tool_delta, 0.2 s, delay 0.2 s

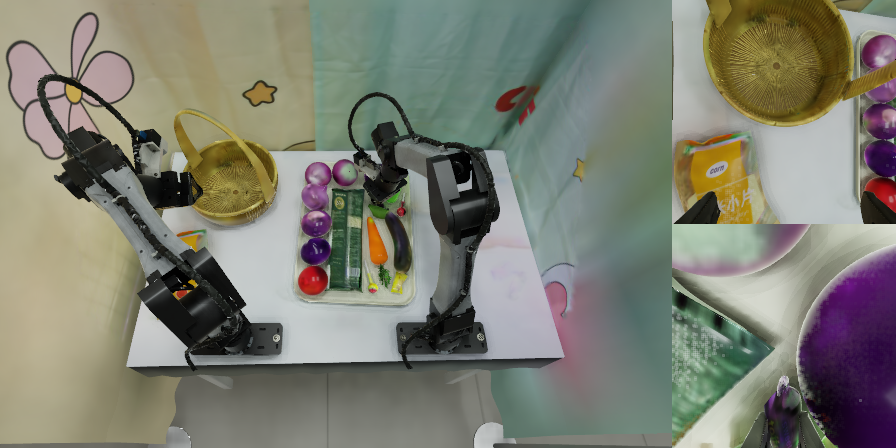R 132 878 577, -13 99 11, 78 3 63, 19. L -304 657 435, 22 84 50, 97 -25 0, 84. Camera 902, 2 87 49, 100 -2 0

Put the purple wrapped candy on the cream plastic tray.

R498500504500500501493 L500500500500500500499
